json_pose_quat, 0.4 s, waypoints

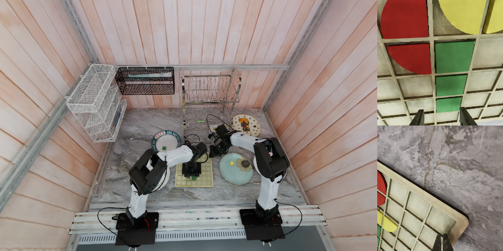R 335 -92 19, -2 46 -89, 31 -84 -44, 2. L 206 26 23, -18 -10 -98, -4 -99 11, 35. Camera -107 68 892, 62 -3 -78, -3 -100 1
{"right": {"position": [0.335, -0.092, 0.019], "rotation": [0.233, -0.960, -0.154, -0.029], "gripper": 0.002}, "left": {"position": [0.206, 0.026, 0.023], "rotation": [0.052, 0.994, -0.027, -0.091], "gripper": 0.035}}

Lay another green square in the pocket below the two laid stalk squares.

{"right": {"position": [0.326, -0.107, -0.003], "rotation": [0.190, -0.971, -0.146, -0.001], "gripper": 0.001}, "left": {"position": [0.204, 0.026, 0.023], "rotation": [0.053, 0.994, -0.025, -0.096], "gripper": 0.034}}
